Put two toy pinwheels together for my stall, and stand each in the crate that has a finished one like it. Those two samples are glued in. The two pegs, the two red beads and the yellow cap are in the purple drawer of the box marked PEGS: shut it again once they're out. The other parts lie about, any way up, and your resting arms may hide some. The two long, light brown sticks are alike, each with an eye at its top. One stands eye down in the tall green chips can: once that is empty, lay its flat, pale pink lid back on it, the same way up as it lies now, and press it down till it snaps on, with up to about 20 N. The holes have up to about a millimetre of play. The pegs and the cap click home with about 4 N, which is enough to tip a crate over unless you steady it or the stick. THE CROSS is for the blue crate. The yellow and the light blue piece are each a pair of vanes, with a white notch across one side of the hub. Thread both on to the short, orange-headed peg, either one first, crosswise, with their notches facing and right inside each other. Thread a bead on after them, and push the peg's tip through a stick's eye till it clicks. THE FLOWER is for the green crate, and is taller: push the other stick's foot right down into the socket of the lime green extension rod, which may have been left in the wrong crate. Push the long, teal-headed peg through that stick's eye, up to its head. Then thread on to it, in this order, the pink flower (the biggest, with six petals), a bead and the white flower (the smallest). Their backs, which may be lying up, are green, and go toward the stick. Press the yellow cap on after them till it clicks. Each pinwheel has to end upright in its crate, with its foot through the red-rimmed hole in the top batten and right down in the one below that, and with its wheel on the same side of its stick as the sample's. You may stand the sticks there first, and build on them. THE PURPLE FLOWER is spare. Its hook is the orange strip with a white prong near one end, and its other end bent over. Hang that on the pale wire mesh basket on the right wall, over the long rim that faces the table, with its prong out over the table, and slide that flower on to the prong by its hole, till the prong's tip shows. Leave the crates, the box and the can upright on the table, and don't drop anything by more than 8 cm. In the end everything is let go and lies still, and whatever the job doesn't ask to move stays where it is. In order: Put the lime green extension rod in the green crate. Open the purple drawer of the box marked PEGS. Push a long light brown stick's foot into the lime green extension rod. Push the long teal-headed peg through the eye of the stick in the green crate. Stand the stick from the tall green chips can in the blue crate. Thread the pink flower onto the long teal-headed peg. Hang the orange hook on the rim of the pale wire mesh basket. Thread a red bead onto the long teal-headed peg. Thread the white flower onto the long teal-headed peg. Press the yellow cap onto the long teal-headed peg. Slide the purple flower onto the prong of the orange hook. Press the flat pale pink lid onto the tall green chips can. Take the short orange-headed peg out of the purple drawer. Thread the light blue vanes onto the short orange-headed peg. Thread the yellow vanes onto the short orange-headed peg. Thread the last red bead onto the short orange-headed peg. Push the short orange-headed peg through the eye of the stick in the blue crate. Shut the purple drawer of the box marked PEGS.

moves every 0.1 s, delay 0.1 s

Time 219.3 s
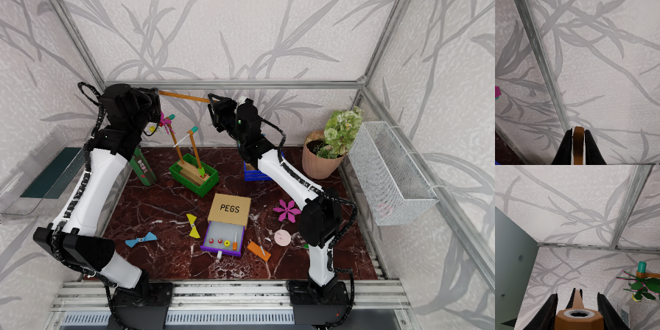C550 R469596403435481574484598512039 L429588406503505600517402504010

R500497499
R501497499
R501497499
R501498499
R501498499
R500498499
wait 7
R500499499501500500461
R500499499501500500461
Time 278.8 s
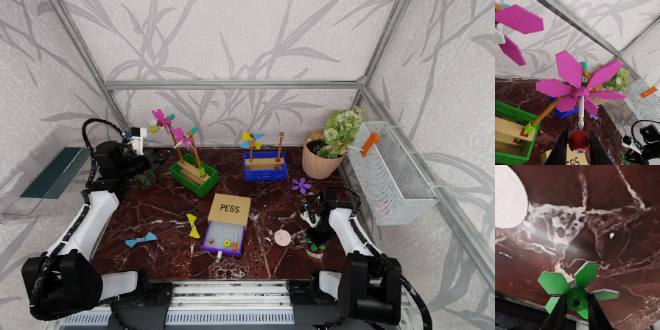C550 R568703324501600499589500545020 L435632381568516572563438454018

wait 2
L502500500
L503499500500501500490
L504499502
L505499503499502500490
L505500504
L504502504
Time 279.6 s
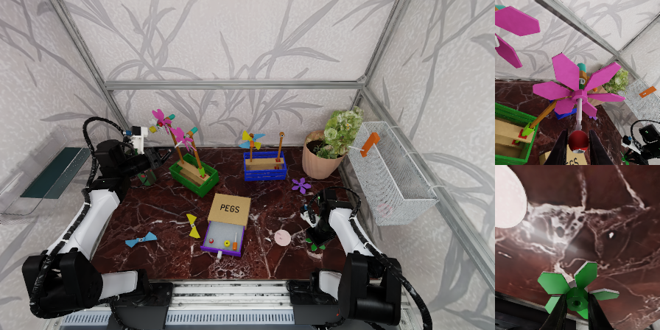C550 R568703324501600499589499546020 L436631382568516571563438453018

L506501505
L507500506
L507498507
L505498508500499500490
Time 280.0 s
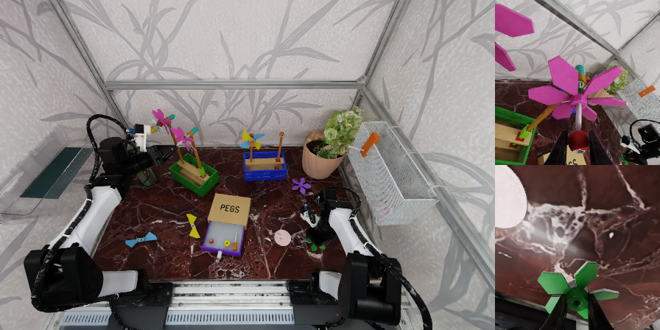C550 R568703324501600499589499546020 L439631384570516570562438452018

L504498508
L504498508
L503498508
L502498506
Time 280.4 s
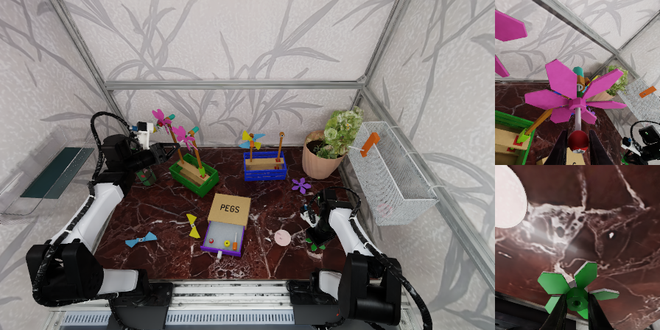C550 R568703324501600499589499546020 L440631386570516570562438452018

L500499504
L500499502
L500498501
L500498501
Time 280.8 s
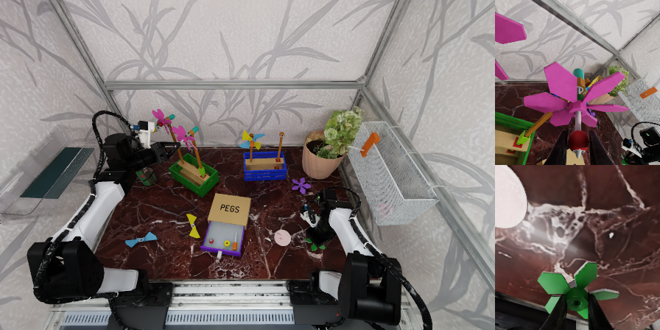C550 R568703324501600499589499546020 L440631386569517570563438453018

hold
hold
hold
hold
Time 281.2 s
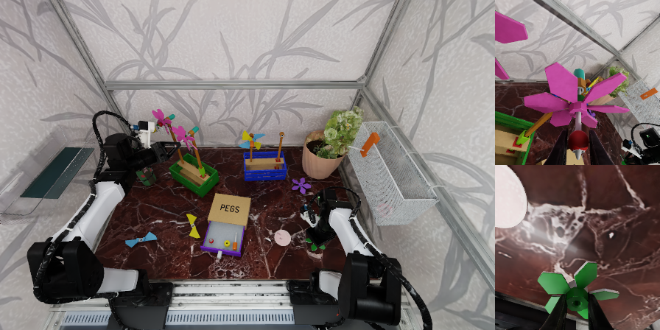C550 R568703324501600499589499546020 L440631387569517571563437454018

hold
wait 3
R490494510502499505490 L502498503502500500490
R480487520503498510490 L504498506
R471482528504498515490 L506499509
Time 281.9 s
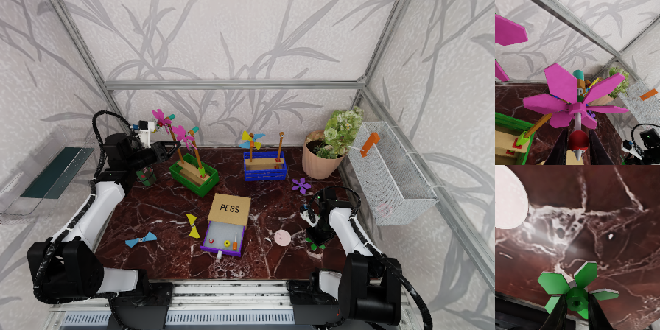C550 R566701327499600502588500547020 L441630387569516571563438453018

R474488520502499514490 L504501509
R472489516500499515490 L504502509
R469487515500498516490 L504501509
R464482521500497518490 L505500511
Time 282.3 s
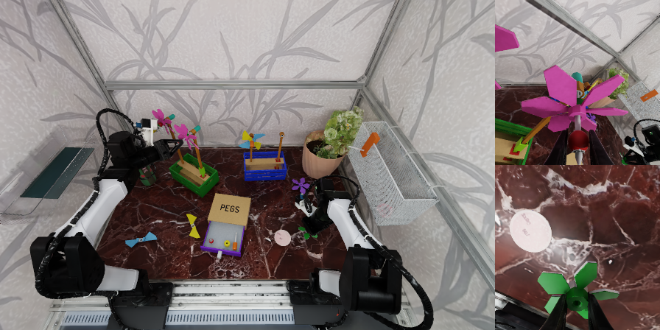C550 R559696335487599506586508550020 L443630390569515571562438452018

R470486517500498516490 L504501509
R469486515499498516490 L504502509
R467485514499498517490 L504502509
R462480518499497519490 L505501511
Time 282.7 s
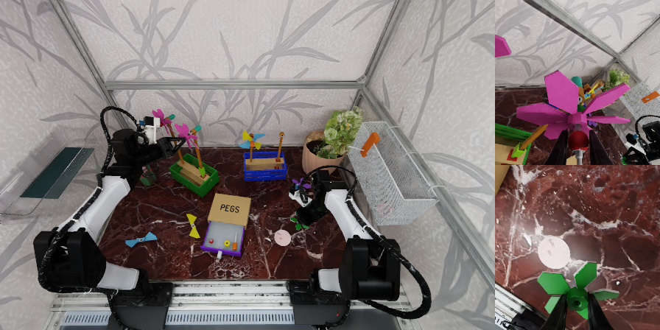C550 R552691341475597508583517553020 L444630392569515571562438452018

R469484514499498516490 L504501509
R468484512498498517490 L502501506500499499514
R466482511497497518490 L500501503500499499514
R461478515498496520490 L499501502500499500512
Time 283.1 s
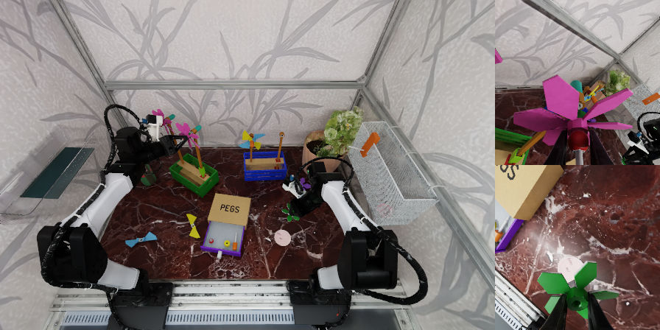C550 R542684347461592508578528556020 L446629394569515571562438452030

R469483512498497516490 L499504501
R468481509497497517490 L494505493
R466479509496496518490 L489506485
R461475512497495520490 L484506477
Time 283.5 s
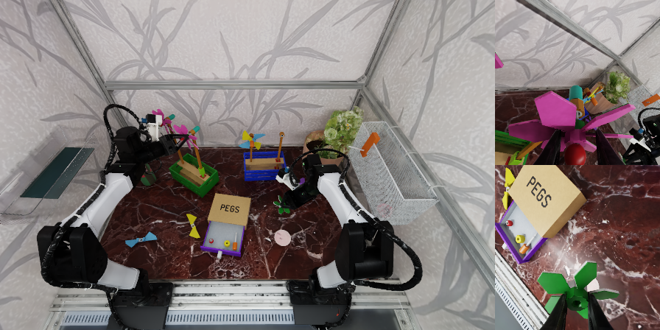C550 R533678352448585507571538559020 L445629394569515571563438453031

R469481508497497516490 L486505478
R469480506496496516490 L485503476
R467477506496496518490 L485507473
R462473509496494520490 L483512470497502501500
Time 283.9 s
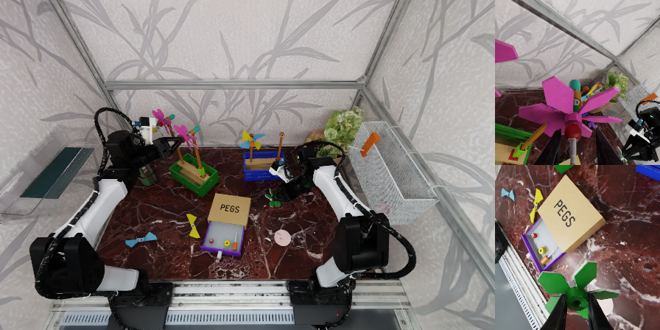C550 R524671355437578504562547562020 L441628388568513572563439452031

R459471508495494521490 L481512466497502501500
R459469507494493522490 L481511464497503501500
R461469505494493522490 L483512463497504501500
R473479502494495517490 L500518463500509501500
